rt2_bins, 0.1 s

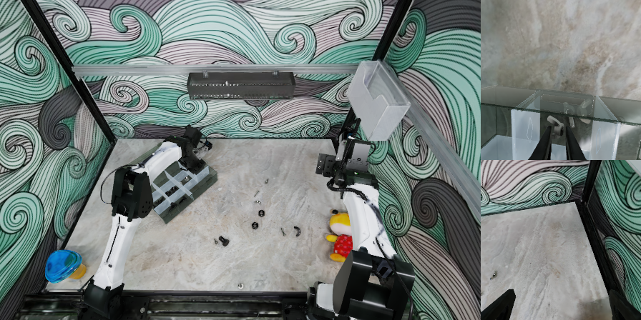R 400 -400 245, 76 -15 -64, -20 -98 0, 92. L 537 122 38, 30 -8 -95, -60 -79 -12, 14. Camera -109 -85 866, 64 1 -76, 1 -100 -1

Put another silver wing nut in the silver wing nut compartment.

0 128 128 128 128 128 128 0 128 128 128 128 128 128 178
